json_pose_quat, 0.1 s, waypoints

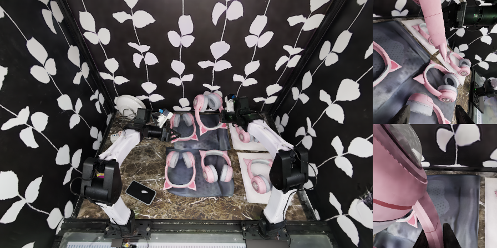R 519 -148 217, 70 33 -63, 20 -94 -27, 14. L 378 102 229, 20 -88 -42, -68 -43 59, 58. Camera -109 58 897, 64 -1 -77, 0 -100 2
{"right": {"position": [0.519, -0.148, 0.217], "rotation": [0.165, -0.903, -0.038, -0.395], "gripper": 0.014}, "left": {"position": [0.378, 0.102, 0.229], "rotation": [0.460, 0.800, -0.268, 0.278], "gripper": 0.058}}

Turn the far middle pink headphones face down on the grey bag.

{"right": {"position": [0.520, -0.149, 0.210], "rotation": [0.158, -0.909, -0.034, -0.384], "gripper": 0.000}, "left": {"position": [0.413, 0.079, 0.244], "rotation": [0.520, 0.773, -0.188, 0.310], "gripper": 0.060}}
